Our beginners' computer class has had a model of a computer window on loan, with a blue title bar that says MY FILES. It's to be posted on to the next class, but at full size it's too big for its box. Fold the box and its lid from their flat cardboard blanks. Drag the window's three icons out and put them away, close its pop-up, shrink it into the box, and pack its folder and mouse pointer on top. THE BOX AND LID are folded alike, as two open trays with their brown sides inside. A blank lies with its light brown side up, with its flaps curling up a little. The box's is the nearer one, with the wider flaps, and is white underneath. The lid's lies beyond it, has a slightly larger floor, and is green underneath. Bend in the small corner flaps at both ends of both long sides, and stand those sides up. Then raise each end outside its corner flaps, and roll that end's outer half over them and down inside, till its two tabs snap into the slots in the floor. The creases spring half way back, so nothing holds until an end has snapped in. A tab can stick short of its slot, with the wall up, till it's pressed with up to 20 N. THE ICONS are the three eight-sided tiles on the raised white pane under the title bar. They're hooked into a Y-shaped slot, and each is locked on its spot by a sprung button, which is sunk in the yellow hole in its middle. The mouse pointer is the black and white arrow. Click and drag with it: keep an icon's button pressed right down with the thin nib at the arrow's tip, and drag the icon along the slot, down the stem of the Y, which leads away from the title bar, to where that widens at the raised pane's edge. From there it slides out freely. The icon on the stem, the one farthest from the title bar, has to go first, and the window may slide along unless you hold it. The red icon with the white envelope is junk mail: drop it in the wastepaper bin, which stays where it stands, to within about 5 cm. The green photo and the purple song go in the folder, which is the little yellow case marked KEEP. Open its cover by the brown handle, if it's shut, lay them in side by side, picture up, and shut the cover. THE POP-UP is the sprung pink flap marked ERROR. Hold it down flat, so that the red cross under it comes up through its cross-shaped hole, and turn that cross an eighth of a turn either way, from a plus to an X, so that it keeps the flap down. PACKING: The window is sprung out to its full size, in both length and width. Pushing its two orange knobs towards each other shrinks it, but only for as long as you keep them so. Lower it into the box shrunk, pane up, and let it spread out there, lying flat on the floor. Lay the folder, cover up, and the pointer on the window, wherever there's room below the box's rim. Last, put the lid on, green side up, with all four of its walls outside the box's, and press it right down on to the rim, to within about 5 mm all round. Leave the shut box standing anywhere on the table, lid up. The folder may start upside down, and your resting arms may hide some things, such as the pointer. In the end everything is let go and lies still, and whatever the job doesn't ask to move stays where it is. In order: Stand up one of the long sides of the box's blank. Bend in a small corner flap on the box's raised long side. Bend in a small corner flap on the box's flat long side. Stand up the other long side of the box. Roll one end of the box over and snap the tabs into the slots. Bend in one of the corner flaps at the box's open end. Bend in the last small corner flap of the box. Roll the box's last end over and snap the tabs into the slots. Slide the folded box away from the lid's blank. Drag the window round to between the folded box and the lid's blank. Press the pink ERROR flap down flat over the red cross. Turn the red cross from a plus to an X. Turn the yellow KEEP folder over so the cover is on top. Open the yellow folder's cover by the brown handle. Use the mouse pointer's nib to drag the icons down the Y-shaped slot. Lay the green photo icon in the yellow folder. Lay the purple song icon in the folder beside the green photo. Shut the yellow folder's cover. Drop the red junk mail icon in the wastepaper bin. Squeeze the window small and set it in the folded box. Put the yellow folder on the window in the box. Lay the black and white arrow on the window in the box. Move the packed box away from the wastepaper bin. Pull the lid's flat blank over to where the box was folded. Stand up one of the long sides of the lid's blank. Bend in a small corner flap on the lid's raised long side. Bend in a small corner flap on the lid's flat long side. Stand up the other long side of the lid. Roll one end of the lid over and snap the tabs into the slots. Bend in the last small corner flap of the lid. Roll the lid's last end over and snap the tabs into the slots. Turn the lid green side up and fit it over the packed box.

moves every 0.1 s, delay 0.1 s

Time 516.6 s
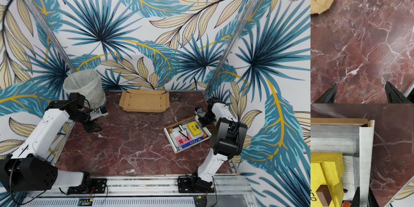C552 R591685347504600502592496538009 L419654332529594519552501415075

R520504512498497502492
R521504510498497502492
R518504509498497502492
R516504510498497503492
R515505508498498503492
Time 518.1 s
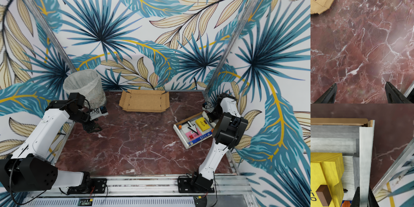C552 R608686357503600501591497542009 L419654332529594519552501415075

R498512501
R498511501
R498511501
R498511501
R498511501500499502514
R498511501500499502510
R498510500500500501508
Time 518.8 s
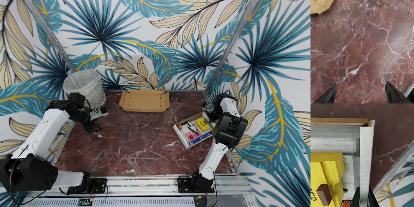C552 R608686358503600501590497543015 L419654332529594519552501415075

R497510498
R496510497
R496510496498501502500
R496510496498501502517
R496510495497501502517
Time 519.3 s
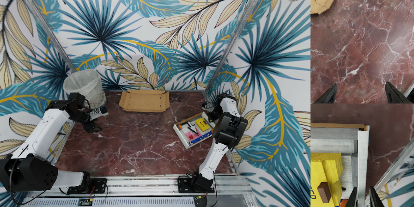C552 R609686359504600502590496544022 L419654332529594519552501415075

R496510495497501502510
R496510495497501502500
R496510495498501502500
R496510495497501502500
R496510495497501502500
R496510496498501502500
R496510495498501502500
R496510496498501502500
R496510495497501502500
R496510496498501502500
R496510496498501502500
R496510496498501502500
R496510496498501502500
R496510496498501502500
R496508496498501502500
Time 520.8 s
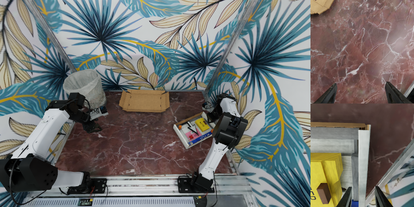C552 R608687358503600502590496544035 L419654332529594519552501415075

R497506498
R498504499
R498504499
R498504499
R498504499
R498503499
R498503500
R499503500
R499503500
R499503500
R499503499
R499503500
R499503500
R499502500
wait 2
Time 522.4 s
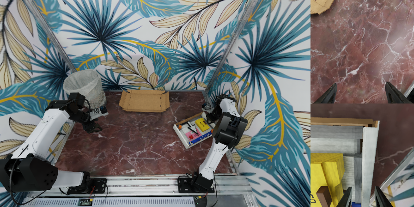C552 R608689357502600501590498544035 L419654332529594519552501415075

hold
hold
hold
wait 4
R500476500
R499453499
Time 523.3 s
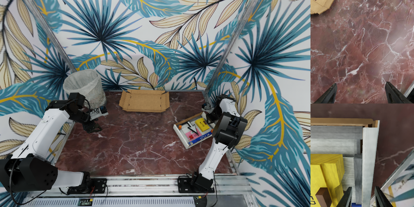C552 R608689357502600500590499543035 L419654332529594519552501415075

R494439501501498499500
R486436500501496498500
R471458496500493496500
R457474497501489494500
R452483500503487491500
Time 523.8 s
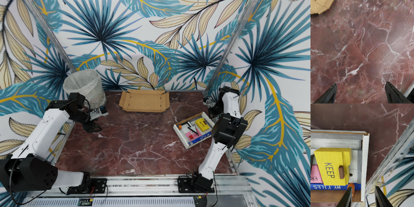C552 R604673360503600502589497546035 L419654332529594519552501415075

R469482502506491491500
R476480509510492489500
R476481511512492488500
R469483511512490488500
R474482512511491490500
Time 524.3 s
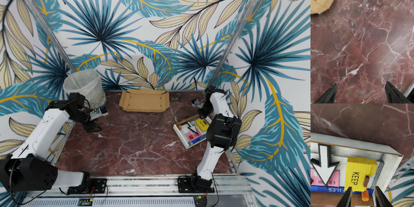C552 R587673360509600503580491559035 L419654332529594519552501415075

R474481514512491490500
R474482514513491490500
R468483512513490489500
R474481511512492491500
R473480513514492492500
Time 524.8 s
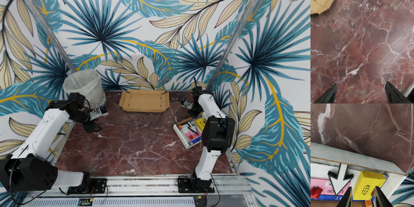C552 R572674363515598511569481570035 L419654332529594519552501415075

R474480514515492492500
R468481513515491491500
R473480513514492492500
R472480514514492493500
R473480514515492493500
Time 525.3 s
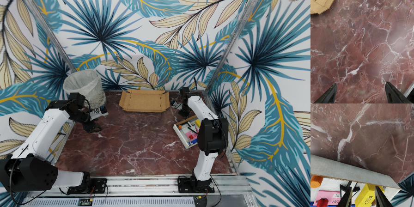C552 R558674366519596522557471577035 L419654332529594519552501415075

R468480515516491493500
R473479513515493494500
R472478514516492495500
R472477515517492495500
R466477516517491494500
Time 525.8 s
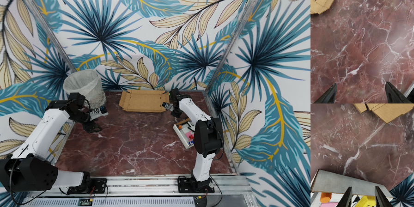C552 R545674368521592532545462581035 L419654332529594519552501415075

R471477514515492495500
R470478516516491496500
R470480517516491496500
R464481518517489495500
R470483514514491496500
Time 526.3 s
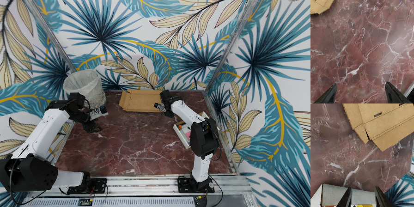C552 R531672371519587545533451581035 L419654332529594519552501415075

R469486515514491496500
R469489516514491496500
R463491518516489495500
R468493514513491496500
R467492515513491496500
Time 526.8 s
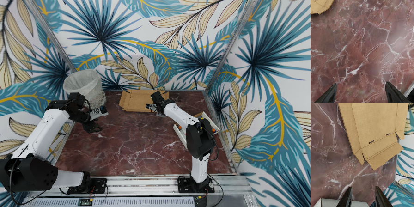C552 R516670374514581557520441578035 L419654332529594519552501415075

R467490517514491497500
R460489518516489497500
R466487516515491498500
R468488517515492499500
R473491518514494500500
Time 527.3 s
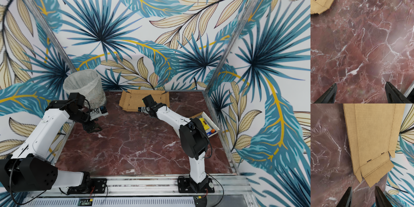C552 R503672377507575566508434575035 L419654332529594519552501415075

R474494518514494500500
R479494515512495500500
R487496512510497500500
R494498510508499500500
R497502509507500499500
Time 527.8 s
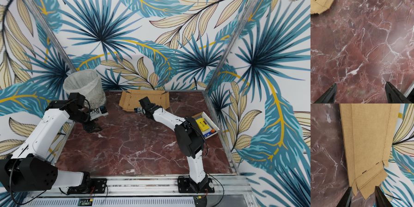C552 R496673380502570571503429570035 L419654332529594519552501415075

R498504508506501499500
R499503508506501499500
R499501508506501500500
R499500508506501500500
R499500508506501500500
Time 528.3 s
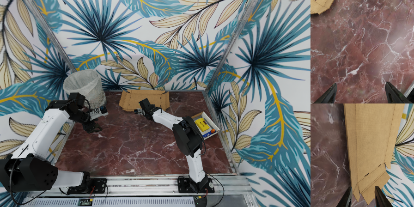C552 R495678380502570571503428570035 L419654332529594519552501415075

R500498507506501500500
R501496507506501500500
R501494507506501500500
R500492507506501500500
R500492507506501500500
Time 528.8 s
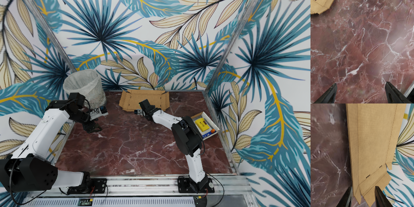C552 R495679381502570572503428569035 L419654332529594519552501415075

R501493506505501499500
R501493506505501499500
R501493506505501499500
R501493506505501499500
R501493506505501499500
R501494505505501500500
R500495504504501500500
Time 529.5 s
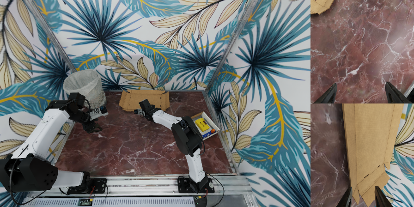C552 R495678381502568573503427568035 L419654332529594519552501415075

R500497502
R500496502
R499497501
R499497501
R499498500
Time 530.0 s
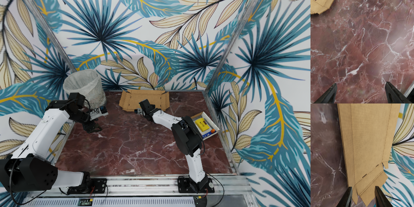C552 R495678382503566575503425566035 L419654332529594519552501415075

R499498500
R499498500
R499498500
R499498500
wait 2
R500508500
R500517500
R500525500
R499529501
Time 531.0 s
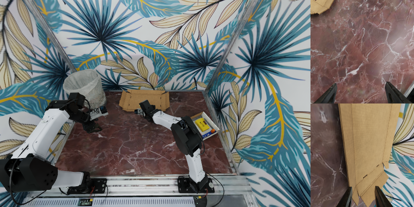C552 R495680382503566575503425566035 L419654332529594519552501415075

R499529501
R498527502
R498516503
R498506504
R498499509
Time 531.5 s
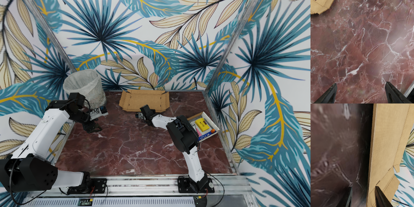C552 R496691381503567574502426567035 L419654332529594519552501415075

R499497515
R499497520
R498496524
R500496524
R502496521
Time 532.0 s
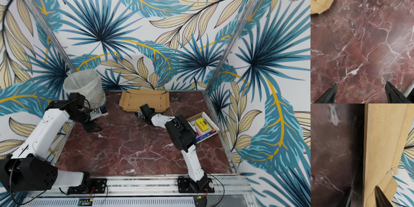C552 R494692386503565576502424565035 L419654332529594519552501415075

R501497516
R500499509498498501489
R500502503498498501489
R500504500498499501481
R500505498498499501487
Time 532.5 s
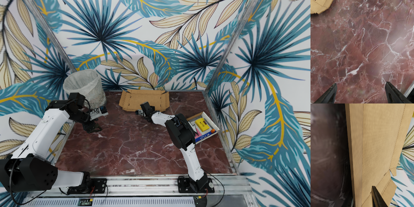C552 R495691389503565576502424565022 L419654332529594519552501415075

R500507497498499501481
R501508496499500501487
R501506498
R501506497
R501506497497500501500
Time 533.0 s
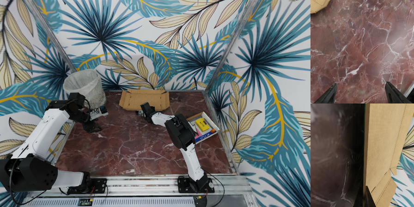C552 R495692389503564577502423564003 L419654332529594519552501415075

R501506497497500501500
R501506497497499501498
R501506497497499501498
R501506497497499501498
R501506497497499501498
R501506497497499501498
R502506497497500501498
R501505497497500501498
R501505496497500501498
R500505496497500501498
R501505496497500501498
R501505496497500501498
R498505489497501501498
R495504481497502501498
R494504472497503501498
R492503463496504501498
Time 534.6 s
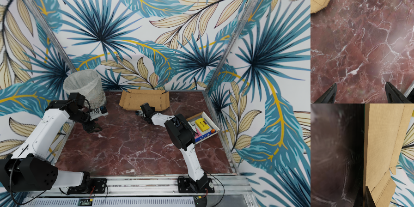C552 R495692388504563578503422563003 L419654332529594519552501415075

R489503453495505501498
R488503449495505501498
R491503458495505501498
R493503458495505501498
R494503456495506501498
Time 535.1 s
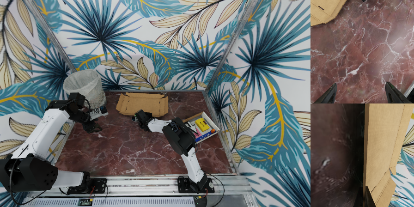C552 R490692374507563578505422562003 L419654332529594519552501415075

R496503461495505501498
R494503457495506501498
R494503455496506501498
R496503461496505501498
R495503457495505501498
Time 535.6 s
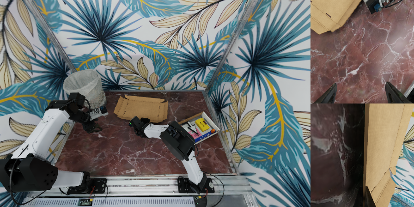C552 R487692362511562577508422562003 L419654332529594519552501415075

R495503455495506501498
R496503461495505501498
R495503457495505501498
R495503454495506501498
R497503461495505501498
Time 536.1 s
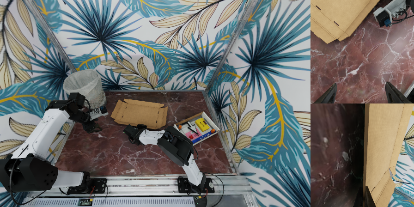C552 R483692349515562577511422561003 L419654332529594519552501415075

R495503457495505502498
R493502455494506502498
R494502461494505502498
R492502458494506502498
R492503458495507501498
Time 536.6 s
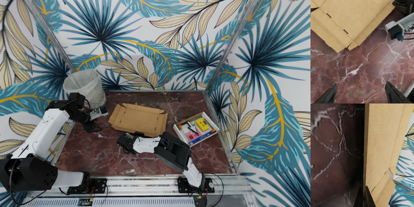C552 R480692335518563576514422561003 L419654332529594519552501415075

R494503466496506501498
R493503463497506501498
R494503460497508501498
R493503467497507501498
R493503464497507501498
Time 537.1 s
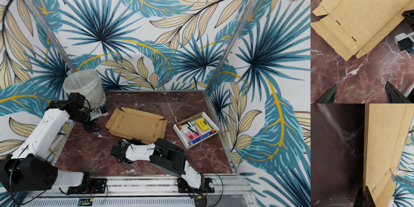C552 R477692322521564574517423562003 L419654332529594519552501415075

R495503465497507501498
R494503466498507502498
R494503468498507502498
R496503472498507502498
R497503477497506502498
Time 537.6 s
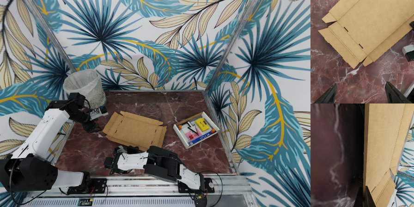C552 R474692311524563573519423560003 L419654332529594519552501415075

R498504481497505502498
R497504483497505502498
R496504484497505502498
R495504484497504502498
R495505483497504502498
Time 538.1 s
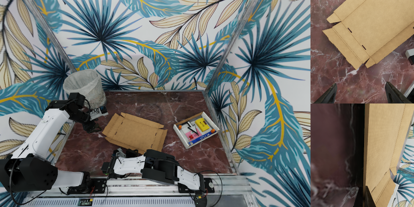C552 R473692307526564573521423560003 L419654332529594519552501415075

R495505483497504502498
R495505485498504502498
R496505487497503502498
R496505490497502502498
R497505491497502502498
